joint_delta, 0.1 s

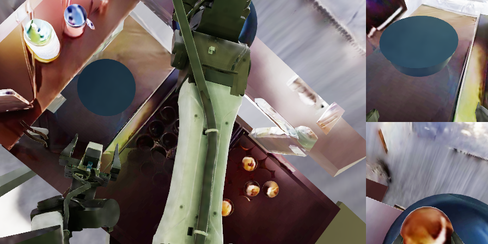R joints 5 138 122 -35 6 7, 622 -189 370, 64 -4 -77, -6 -100 0, 39. L joints -63 168 71 45 -54 -45, 311 -77 60, 89 5 -45, 5 -100 -1, 92. Camera 362 -105 962, 7 -17 -98, 31 -93 19

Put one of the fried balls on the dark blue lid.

R500499495502498501489
